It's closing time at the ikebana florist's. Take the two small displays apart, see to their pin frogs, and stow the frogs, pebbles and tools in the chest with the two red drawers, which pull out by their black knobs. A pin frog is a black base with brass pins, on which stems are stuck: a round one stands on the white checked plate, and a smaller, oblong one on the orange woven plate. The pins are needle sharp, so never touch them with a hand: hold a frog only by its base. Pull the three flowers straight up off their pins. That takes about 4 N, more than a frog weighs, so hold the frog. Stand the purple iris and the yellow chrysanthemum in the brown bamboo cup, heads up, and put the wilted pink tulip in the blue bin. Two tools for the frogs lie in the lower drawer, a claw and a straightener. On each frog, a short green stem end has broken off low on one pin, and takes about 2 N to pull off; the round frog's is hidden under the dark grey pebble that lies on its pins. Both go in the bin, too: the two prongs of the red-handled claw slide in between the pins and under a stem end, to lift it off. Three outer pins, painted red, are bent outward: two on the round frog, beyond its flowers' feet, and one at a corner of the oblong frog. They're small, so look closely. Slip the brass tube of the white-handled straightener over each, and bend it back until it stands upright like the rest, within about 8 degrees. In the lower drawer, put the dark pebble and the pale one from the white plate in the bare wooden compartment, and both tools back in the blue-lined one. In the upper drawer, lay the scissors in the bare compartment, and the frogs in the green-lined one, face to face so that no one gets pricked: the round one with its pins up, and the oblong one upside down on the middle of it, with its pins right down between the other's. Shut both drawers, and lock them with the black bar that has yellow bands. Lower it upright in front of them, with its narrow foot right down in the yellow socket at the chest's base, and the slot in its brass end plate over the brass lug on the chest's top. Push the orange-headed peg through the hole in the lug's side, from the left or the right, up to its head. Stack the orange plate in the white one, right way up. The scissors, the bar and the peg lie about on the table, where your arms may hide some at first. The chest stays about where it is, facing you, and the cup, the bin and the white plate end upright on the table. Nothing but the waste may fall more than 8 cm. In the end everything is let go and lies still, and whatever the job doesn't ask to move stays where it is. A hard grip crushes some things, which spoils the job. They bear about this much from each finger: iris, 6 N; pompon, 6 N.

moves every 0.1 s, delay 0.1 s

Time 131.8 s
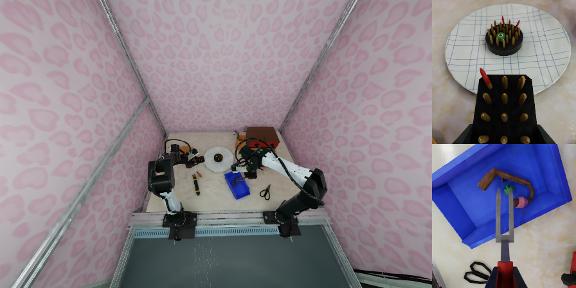C550 R550690338493600501510500599012 L465702377574558534540502408048

R496500497499498489490 L472502517498492498490
R504500495499499491490 L473502520498491498490
R511500495499500492490 L471502522499490498490
R512501495499500493490 L465503526499487498490
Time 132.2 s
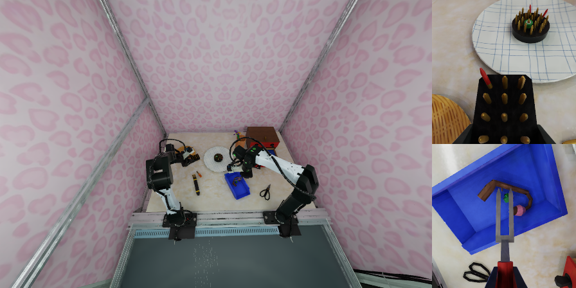C550 R545689338498600501508499600012 L455703382571558541549502413048

R510501495499500494490 L470503522499489498490
R509501495499500495490 L471504524499487499490
R509501495499499495490 L470506527499486499490
R507501496499499495490 L465509531500483500490
